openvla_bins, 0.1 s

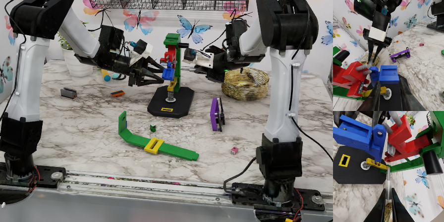R 99 -130 1238, -59 11 80, 14 -96 24, 12. L -15 -111 1197, 97 24 0, -20 80 -56, 34. Camera 617, 0 -88 -48

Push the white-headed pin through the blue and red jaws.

128 128 128 128 128 128 1 128 128 129 127 128 128 65
